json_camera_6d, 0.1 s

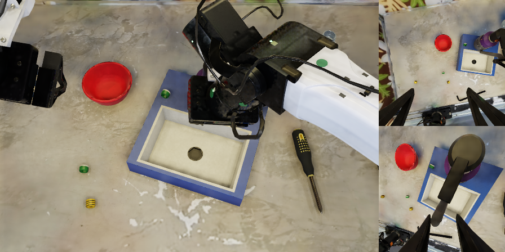R 29 -21 610, -25 20 95, 97 5 25, 44. L -221 -62 497, 8 6 99, 98 18 -9, 94. Camera 696, 0 -48 -88
{"right": {"position": [0.029, -0.021, 0.610], "rotation": [-0.002, -0.979, 0.204, 0.968, 0.050, 0.246], "gripper": 0.044}, "left": {"position": [-0.221, -0.062, 0.497], "rotation": [0.183, -0.982, 0.041, 0.980, 0.178, -0.093], "gripper": 0.094}}

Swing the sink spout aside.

{"right": {"position": [0.050, -0.029, 0.609], "rotation": [-0.210, -0.972, 0.107, 0.944, -0.173, 0.280], "gripper": 0.044}, "left": {"position": [-0.221, -0.062, 0.497], "rotation": [0.183, -0.982, 0.041, 0.980, 0.178, -0.093], "gripper": 0.094}}
